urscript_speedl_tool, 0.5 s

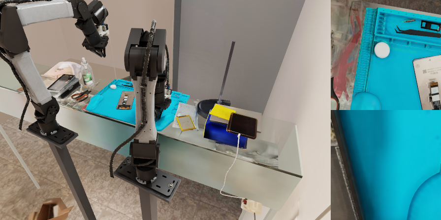R -29 572 715, 0 100 4, 90 2 -44, 8. L -291 368 915, 10 90 42, 97 0 -23, 13. Camera 591, 0 60 80, 100 -1 0

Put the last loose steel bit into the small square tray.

speedl(in_tool([0.000, -0.001, 0.000, 0.00, 0.01, 0.01]), a=5) # right
rq_move(232) # right
speedl(in_tool([0.000, 0.000, 0.000, 0.00, 0.00, 0.00]), a=5) # left
rq_move(218) # left
